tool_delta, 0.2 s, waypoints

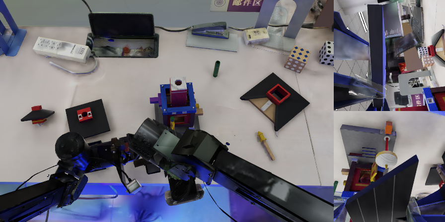R 3 647 257, -7 89 46, -98 3 -21, 57. L -31 654 278, 98 -2 21, -2 98 21, 8. Camera 862, -1 88 48, 100 1 0

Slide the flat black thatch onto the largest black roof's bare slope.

R500500500500500500491 L499500500500500500492
